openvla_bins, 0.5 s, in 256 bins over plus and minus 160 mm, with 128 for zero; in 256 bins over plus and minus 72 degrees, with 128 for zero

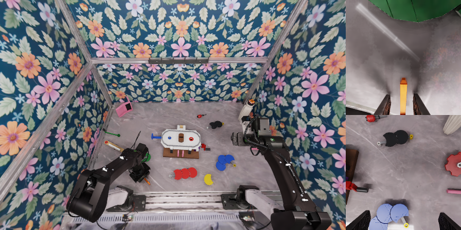R 366 126 769, -2 8 100, 100 -2 2, 82. L -163 372 815, 18 76 63, 69 -55 47, 28. Camera 883, 0 -64 -77

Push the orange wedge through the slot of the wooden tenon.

128 128 128 128 128 128 222 128 129 128 128 128 128 0
